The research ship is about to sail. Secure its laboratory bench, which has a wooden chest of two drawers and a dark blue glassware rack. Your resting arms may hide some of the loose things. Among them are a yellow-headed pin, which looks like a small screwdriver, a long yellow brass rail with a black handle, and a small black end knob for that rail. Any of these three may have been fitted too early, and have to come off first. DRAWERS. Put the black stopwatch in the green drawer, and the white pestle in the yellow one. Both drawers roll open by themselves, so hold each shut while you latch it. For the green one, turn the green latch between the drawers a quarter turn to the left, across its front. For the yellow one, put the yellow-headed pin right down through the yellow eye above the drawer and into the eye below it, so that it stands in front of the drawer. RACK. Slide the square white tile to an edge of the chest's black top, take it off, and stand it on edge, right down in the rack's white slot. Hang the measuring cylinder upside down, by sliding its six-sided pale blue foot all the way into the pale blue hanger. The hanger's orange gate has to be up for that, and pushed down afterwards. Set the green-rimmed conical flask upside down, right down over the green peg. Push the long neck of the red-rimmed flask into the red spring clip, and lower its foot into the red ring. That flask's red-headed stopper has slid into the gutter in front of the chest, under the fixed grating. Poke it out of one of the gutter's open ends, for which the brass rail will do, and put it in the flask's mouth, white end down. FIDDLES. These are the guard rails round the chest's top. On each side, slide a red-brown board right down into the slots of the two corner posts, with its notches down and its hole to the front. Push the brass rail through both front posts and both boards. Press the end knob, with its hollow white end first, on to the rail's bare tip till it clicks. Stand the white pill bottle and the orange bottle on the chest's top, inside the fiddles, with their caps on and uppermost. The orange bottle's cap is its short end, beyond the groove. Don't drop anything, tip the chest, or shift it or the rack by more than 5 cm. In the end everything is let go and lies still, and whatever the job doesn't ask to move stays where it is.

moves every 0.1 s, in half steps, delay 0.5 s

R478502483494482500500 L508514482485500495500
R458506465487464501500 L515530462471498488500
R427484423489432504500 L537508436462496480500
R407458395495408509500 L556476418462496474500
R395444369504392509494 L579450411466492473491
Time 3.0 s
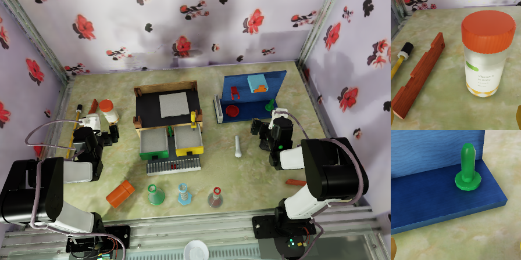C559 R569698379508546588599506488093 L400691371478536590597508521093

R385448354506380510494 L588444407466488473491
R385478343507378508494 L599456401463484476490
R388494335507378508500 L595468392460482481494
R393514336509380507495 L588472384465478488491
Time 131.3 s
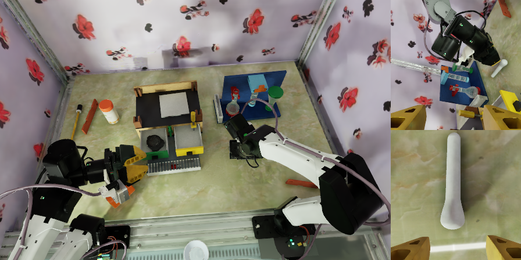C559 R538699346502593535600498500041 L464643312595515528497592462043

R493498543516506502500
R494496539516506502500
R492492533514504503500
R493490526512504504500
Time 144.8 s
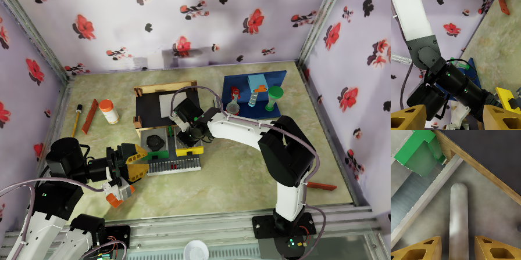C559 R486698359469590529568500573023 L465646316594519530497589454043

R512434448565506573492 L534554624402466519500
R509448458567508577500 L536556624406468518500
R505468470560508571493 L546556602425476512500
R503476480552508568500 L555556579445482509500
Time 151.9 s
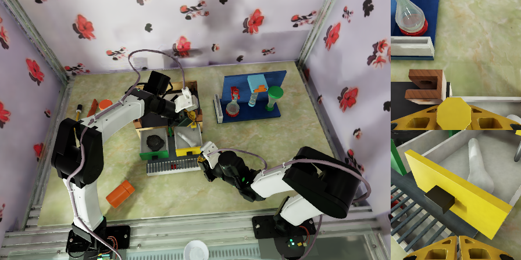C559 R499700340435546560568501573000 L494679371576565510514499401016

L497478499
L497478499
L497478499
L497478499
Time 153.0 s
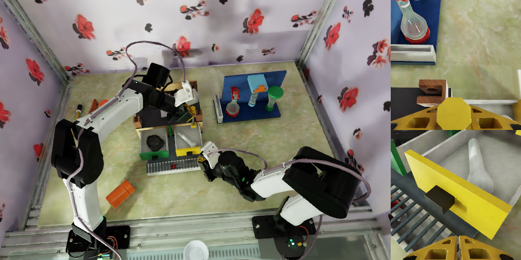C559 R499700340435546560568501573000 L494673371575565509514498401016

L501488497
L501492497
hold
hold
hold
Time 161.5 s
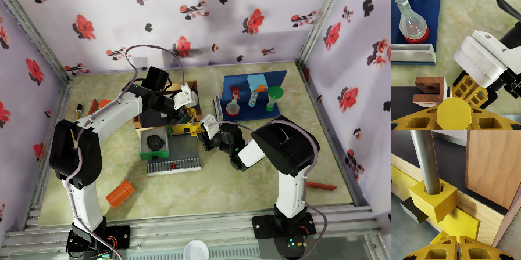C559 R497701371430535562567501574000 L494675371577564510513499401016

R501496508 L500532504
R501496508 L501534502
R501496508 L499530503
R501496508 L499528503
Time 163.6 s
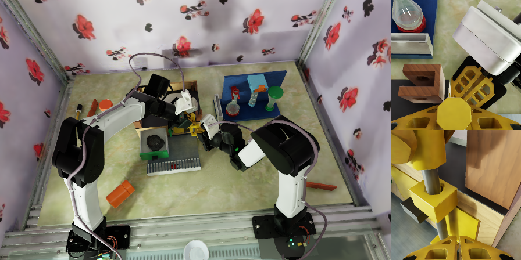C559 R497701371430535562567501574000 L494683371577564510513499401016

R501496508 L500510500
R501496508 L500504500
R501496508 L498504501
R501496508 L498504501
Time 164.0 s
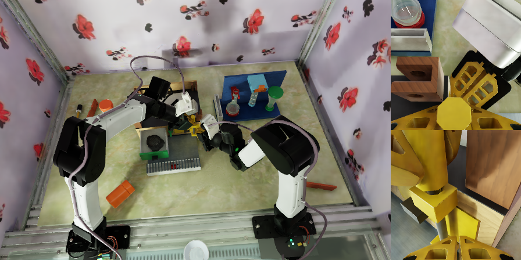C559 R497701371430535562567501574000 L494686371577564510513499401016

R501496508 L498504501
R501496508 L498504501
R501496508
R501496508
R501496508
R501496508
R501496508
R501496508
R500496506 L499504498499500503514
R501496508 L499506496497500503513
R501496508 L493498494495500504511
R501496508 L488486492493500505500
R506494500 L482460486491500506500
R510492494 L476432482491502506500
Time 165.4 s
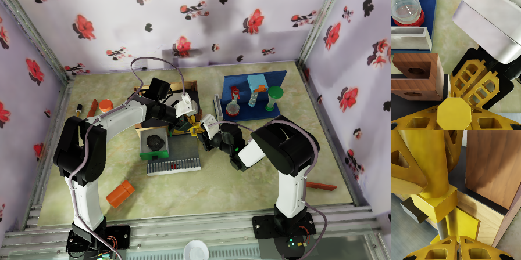C559 R497701371430535562567501574000 L494687371577563510513499401016

R532492477497506499500 L461402483495500504500
R551494461494510496500 L451376489500498500500
R543498445486520491500 L453362490507492497500
R517518429474524484500 L461352489512490493500
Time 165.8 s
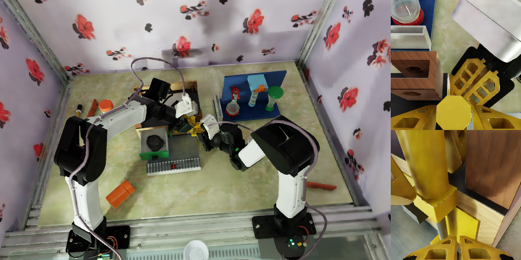C559 R497701371430535562567501574000 L494687371576564509513498401027

R460520421470524484500 L476356482514488492500
R418520416467524483500 L483366483512484493500
R398516437473516487500 L481374484510478494500
R397506463482510492500 L477378485509472494500
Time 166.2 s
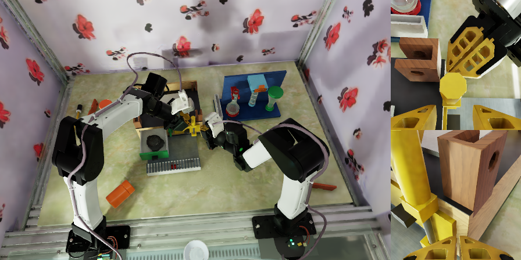C559 R502695372435532569572499569000 L489682370573568506515492401027

R434528481484504493500 L465376482510456494493
R461558489484498491500 L454376477512444493493
R482584481480494486500 L428388459516418487489
R485582474480490486500 L409398450521398483493
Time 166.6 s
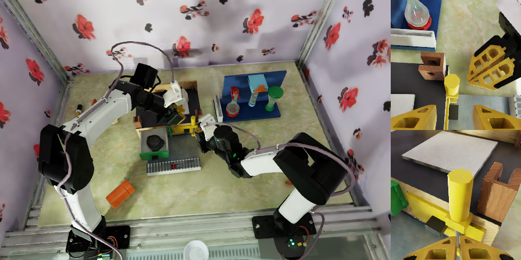C559 R494687364444536575580499561000 L486669369575566511519496402027

R485566474483490489500 L394434432524386480490
R485562474484490491500 L387454431531378475493
R485562474484490491500 L391502435532384472495
R485562474484490491500 L396534442531390471500
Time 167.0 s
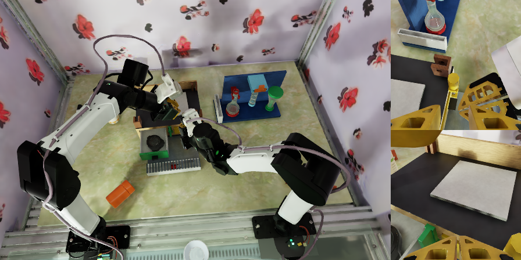C559 R483679365447533578583500556000 L480658365571565526537497407019

R485556474486490491500 L413558459531406469495
R489538478489492494500 L428564470532416466500
R488520481493492498500 L451564485532434466500
R490510487496492500500 L470560495531448464500
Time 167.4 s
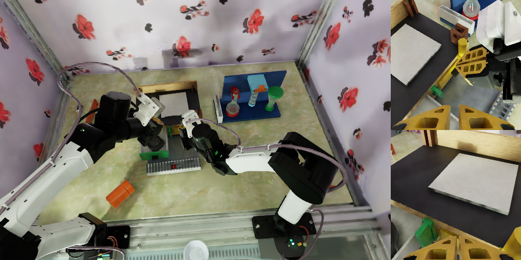C559 R483682365447535578583500556000 L465659346550560562577502437004

R494508491 L479546517529462469500
R498506494 L487536533527474475500
R501506497 L489516539519480482500
R501504497 L485506534515484488500
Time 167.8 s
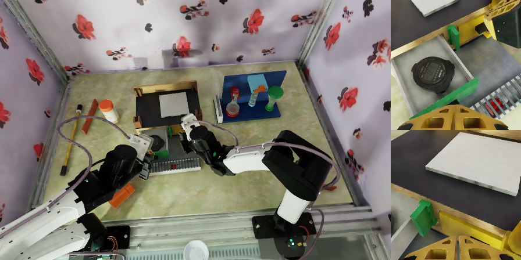C559 R483688363449541575582499557000 L457679334530558576592503461000

R502504499 L495474530518486485500
R504504499 L498472522515490488500
R504504499 L500470517513492489500
R504502499 L500470515512494491500
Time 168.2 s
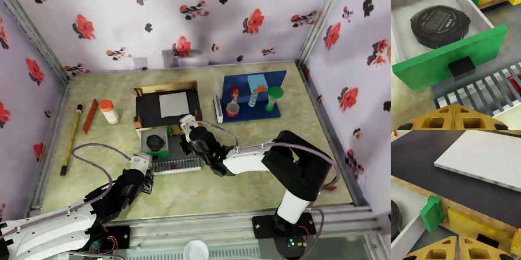C559 R482688362446542573581501559000 L452702331520558579596504473000

R504502499 L499470513512494491500
L499472513512494491500
L498472512510494492500
L497476510508494493500
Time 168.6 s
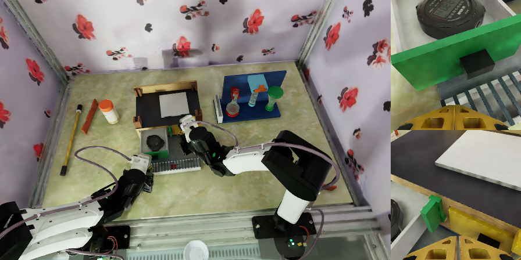C559 R482688362446542573581501559000 L451702334519555581597502476000

L497482508507494495500
L498490505504496499500
L497496503
hold
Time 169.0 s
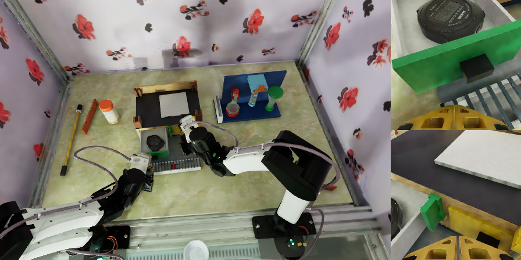C559 R482689362446542573581501559000 L452701334519554582597501476000

hold
hold
L502496516
L504494531503500497500
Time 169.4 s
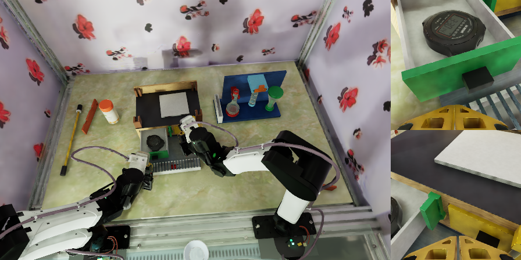C559 R482689362446542573581501559000 L451699335519550584598500478000

L506496528
L517494515501506497500
L524488508501512497500
L523492504499512498500
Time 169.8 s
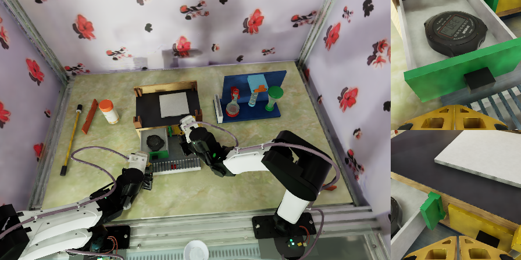C559 R482689362446542573581501559000 L451698335518550584598500479000

L523492504500512500500
L523492504500512500500
L525490503500512500500
L527490504500514500500
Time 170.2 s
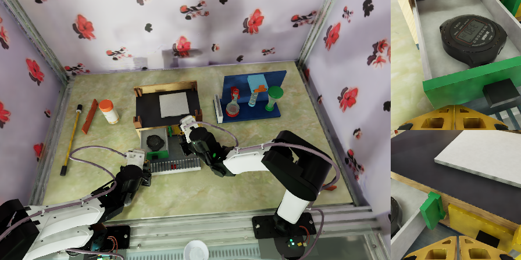C559 R482689362446542573581501559000 L448699338514550586599500484000

L523490521502512499500
L519492538502512499500
L512492553500510500500
L513488560502510499500
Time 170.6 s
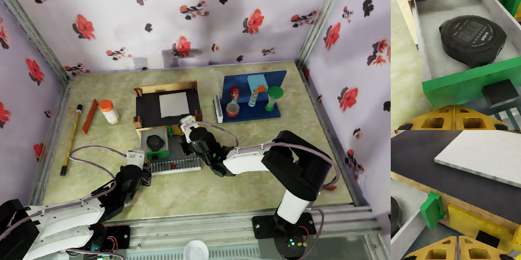C559 R482689362446542573581501559000 L448699338515550586599499484000

L512484564504510499500
L512484564506510498500
L511484567506510498500
L512484568506510500500
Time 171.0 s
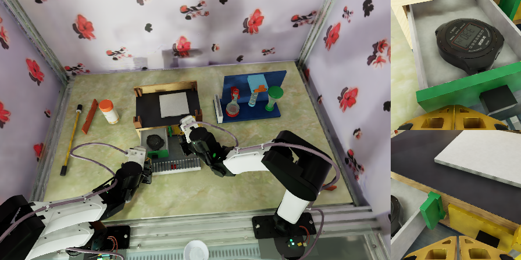C559 R482689362446542573581501559000 L449699341516550585598499482000

L514484552506510500500
L513484549506510500500
L513486544506510498500
L510486548506508498500
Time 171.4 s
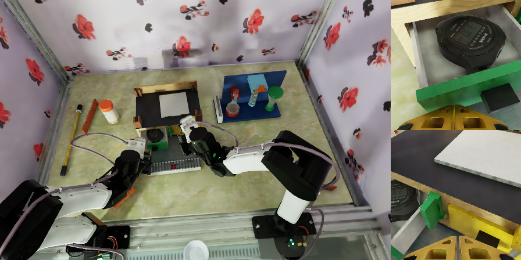C559 R482689362446542573581501559000 L448700350516552584598499482000

L513486540506508498500
L513486534506508500500
L512486532506506500500
L512486532506506500500
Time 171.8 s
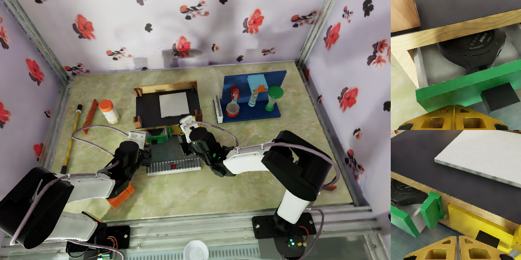C559 R482689362446542573581501559000 L447700357516552584598499482000

L511486532506506498500
L511486532506506498500
L509486535506506498500
L512486530506506500500
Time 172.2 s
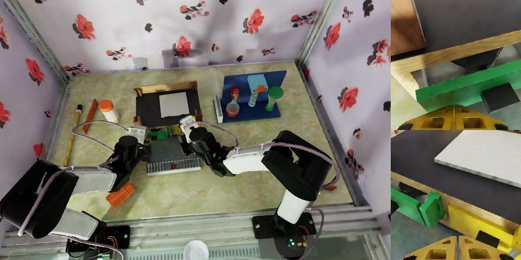C559 R482689362446542573581501559000 L446700361516552584598499482000

L511486523506506500500
L512486519506506500500
L513486516506506498500
L513486516506506498500
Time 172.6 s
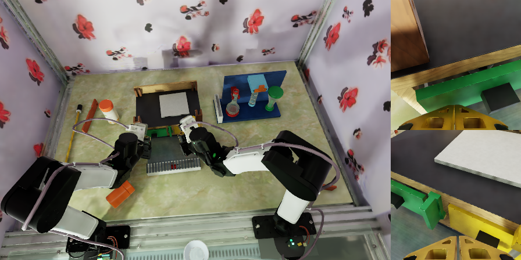C559 R482689362446542573581501559000 L446700364516552584598499482000

L513486516506506498500
L512486515506506498500
L511486511506506498500
L509486512506504498500
L508486510506502498500
L506486510506502498500
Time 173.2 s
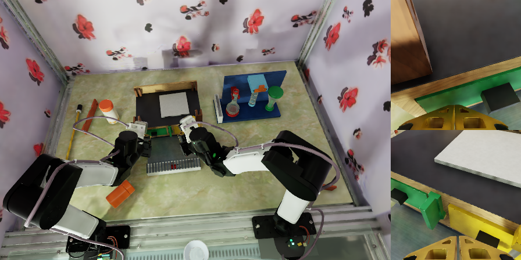C559 R482689362446542573581501559000 L446700365516552584598500482000

L506486510
L506486510
R493502505 L506486510
R488504509501500502500 L504486511
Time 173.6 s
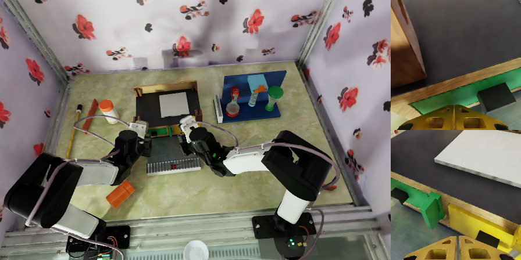C559 R482689362446542573581501559000 L446700366517552584598500480000

R476512520 L504486511
R464520534501498502500 L504486511
R460524539 L504486511
R459524538 L504486511506500498500
R469512529 L504486509506500498500
R473504524 L504486511506500498500
R471498520502500506500 L504486509506500498500
R466498518 L504486509506500498500
R458498514 L504486509506500498500
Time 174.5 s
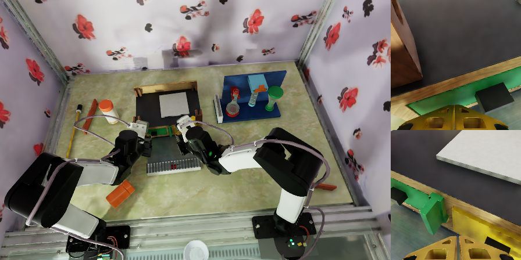C559 R479692364446544572580500560000 L447700366518552583598500479000

R457504510 L504486509506500498500
R455510505 L504486509506500498500
R456512502 L504486511506500498500
R459518505 L504486509506500498500
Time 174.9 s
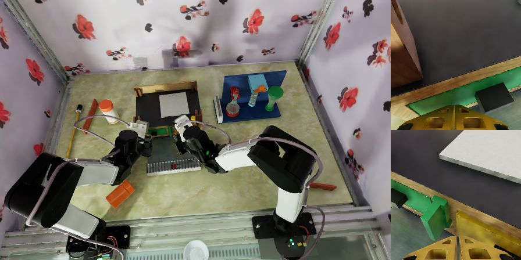C559 R477693365446544572580500560000 L447700366518552583598500479000

R459520505497506499500 L504486509506500498500
R460524507498506501500 L504486509506500498500
R464528508499506503500 L504486511506500498500
R471528507499506503500 L504486509506500498500
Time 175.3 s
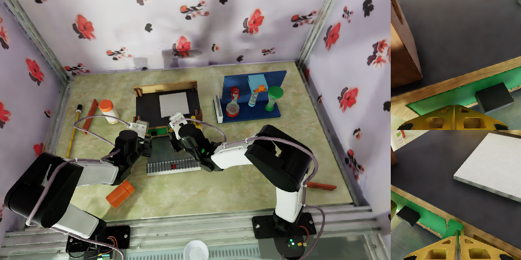C559 R472690366443541571579501562000 L447700366518552583598500479000

R473528508499506503500 L504486511506500498500
R475528508499506503500 L504486509506500498500
R476530509499506503500 L504486511506500498500
R480528508497506503500 L504486509506500498500
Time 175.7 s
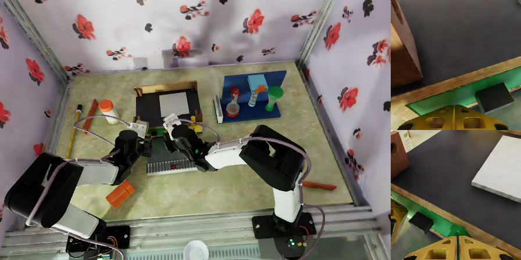C559 R467691365443542571578500562000 L447700366518552583598500479000

R482528509497504503500 L504486509506500498500
R484522508499506503500 L504486509506500498500
R486520508499504503500 L504486511506500498500
R486520508499504503500 L504486509506500498500
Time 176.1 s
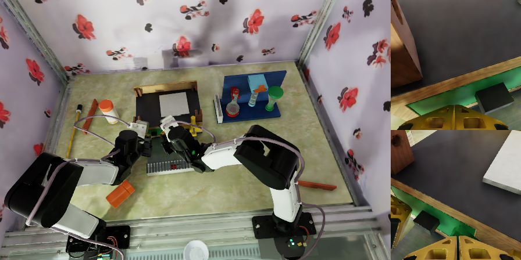C559 R465693365444542571578499562000 L447700366518552583598500479000

R487518510500504504500 L504486509506500498500
R487520510500504504500 L504486509506500498500
R490516506 L504486509506500498500
R495508504 L504486509506500498500
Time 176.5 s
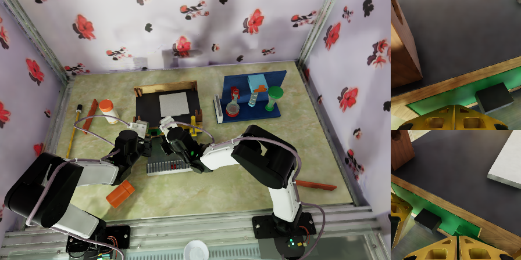C559 R464694365444543571578499562000 L447700366518552583598500479000

R499506503 L504486509
R501506504 L504486509
R503506501 L504486509506500498500
R504506500 L504486509506500498500
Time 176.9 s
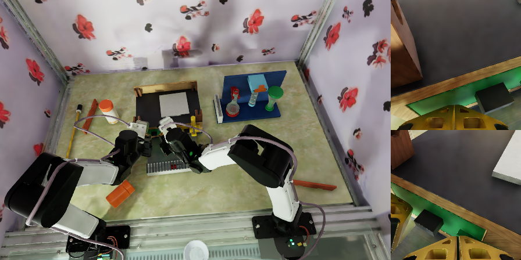C559 R463696365444542571579500562000 L447700366518552583598500479000

R504506500 L504486509506500498500
R504506500 L504486509506500498500
R504506500 L504486509506500498500
R504506500 L504486509506500498500
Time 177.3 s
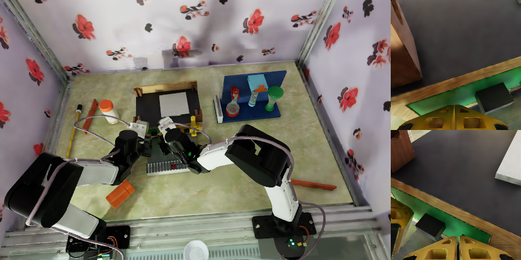C559 R462696366444541572579502561000 L447700366518552583598500479000

R504506500 L504486509506500498500
R504506500 L504486509506500498500
R504506500 L504486509506500498500
R502506499 L504486509506500498500
R502506499 L504486509506500498500
R502506499 L504486509506500498500
R504506499 L504486509506500498500
R502504499 L504486509506500498500
R502504499 L504486509506500498500
R502504499 L504486509506500498500
R505500496499502496500 L500490496502498499500
R509496494496502495500 L497492482498498501500
R522472480495506504500 L488492449491496504514
R536448465494510511500 L480490416483496507505
R549428451487520537514 L475472403473494508500
R548410447482526565507 L468480397458490512500
R537408462476536593506 L477466432445484513511
R525406477476544615500 L490436469442478512512
R521410488475550624509 L505422507443474509516
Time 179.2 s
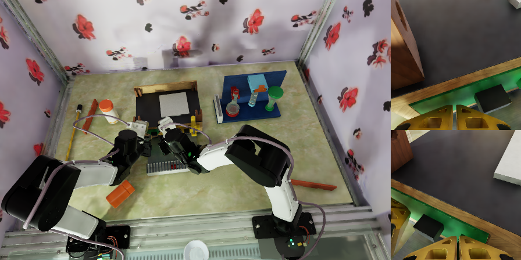C559 R463696365445541573580502560000 L447696365519551584598500479005

R522412489474552626507 L511434522440472511510
R523420489472552627510 L516484535432470514516
R528434489472552625507 L518512540431470516511
R531448486472552621508 L519546548434470517515
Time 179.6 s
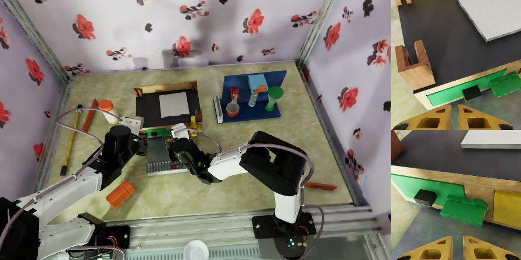C559 R472694357448541575585524547007 L448679359519554582598497479008

R533462485471552617505 L522566556437468516510
R532472483471546606500 L523600564443470518508
R530476484474544598500 L521622571447470519500
R523476487481532576500 L513634560455476518500
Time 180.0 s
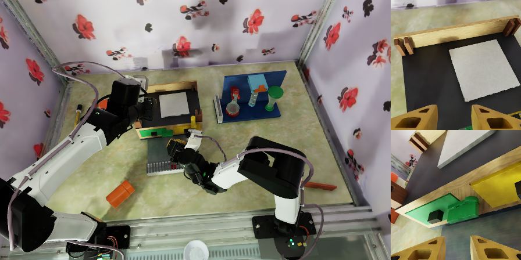C559 R475690354452527583570568519019 L456656375514564576599492489028

R515478488487520555500 L506634549465480516500
R506480493495510532500 L490608513472486515500
R502480495498504518500 L479578495477488513500
R500482496502500510500 L472550479482488514500
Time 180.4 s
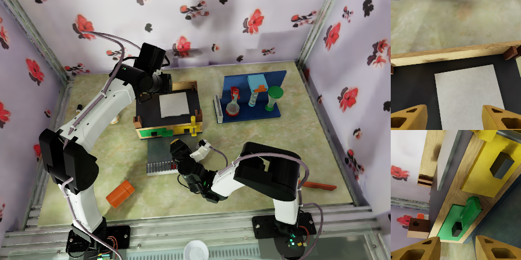C559 R479688351462519591532595493025 L465658395507577564600491500042

R499482496502500510500 L472534477484488513500
R499482496501498508500 L475534473484490513500
R499482496501498508500 L476538471482490514500
R498482494503498507500 L472546468480490514500
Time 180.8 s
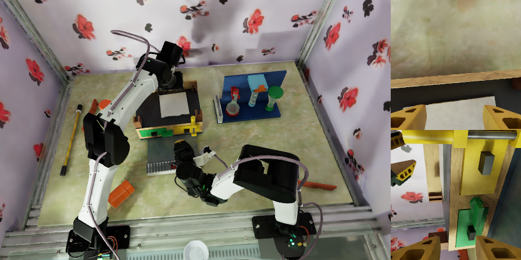C559 R481687350468517593508599485025 L471674408503583556600494505043

R499482496503498507500 L474546467480490514500
R499482496502498506500 L478542470481492512500
R499484498 L481536473485494510500
R499486498 L488526479488498507500
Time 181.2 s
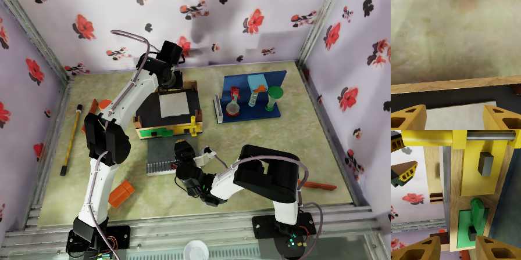C559 R481687350469517594507599484025 L471674409503582557600493506043

R497486499 L492516484491500506500
R497486499 L497512488494500502500
R498488501 L500508494
R498494501 L501504497
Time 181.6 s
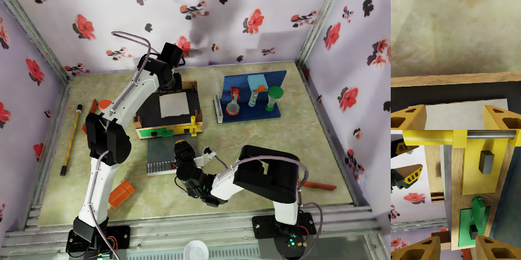C559 R481687349468516593506599485025 L469677407498584554600496509043

L503496501
L503496501
L503496501
L503496501
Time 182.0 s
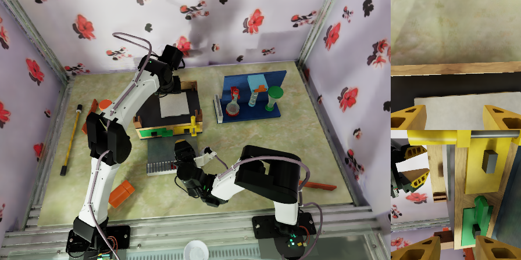C559 R481686349468515594504599485025 L467679405495586550599500510043

L503494503
L503492503
L503492503
L503492503
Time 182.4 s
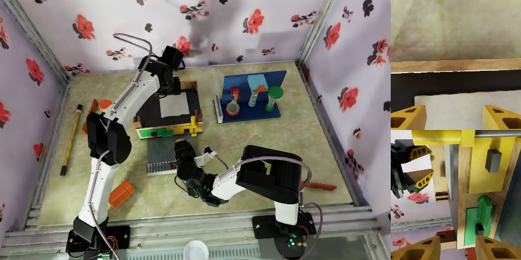C559 R481685349468515594504599485025 L467680405495587549599500511043

L501494504
L501494504
L503494503
L503494503
L504502509
L507512517
L509520522
L510528526
L511534528
L509534529
L508522525
L505512517
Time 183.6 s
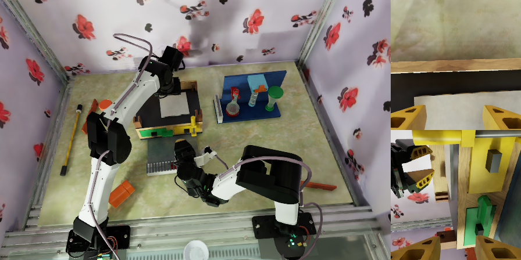C559 R481685349468515594504599486025 L467680405495587549599500511043

L503504512
L502502510
L502504510
L502502510
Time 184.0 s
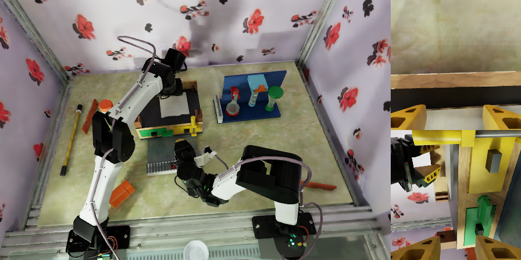C559 R481685349468515594504599486025 L469685408495587549599500511043

L501504508
L500506506
L500512504496500501500
L500516506
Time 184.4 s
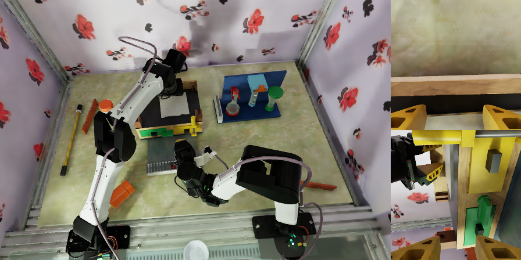C559 R481685349468515594504599486025 L469685409495587549599500511043

L499524496493500503500
L495532487489500504500
L493538483487500505500
L495538481485502506500
